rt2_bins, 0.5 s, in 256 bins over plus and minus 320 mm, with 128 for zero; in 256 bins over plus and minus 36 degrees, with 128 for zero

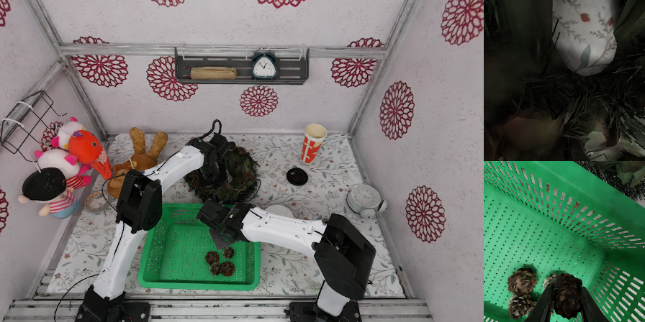R 216 -19 93, 35 10 -93, 45 -89 7, 30. L 419 24 50, 8 -16 -98, 15 -97 17, 0. Camera -140 -56 873, 65 -1 -76, 0 -100 1

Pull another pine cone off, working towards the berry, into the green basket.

0 124 132 117 129 126 127 108 128 128 128 128 128 128 255
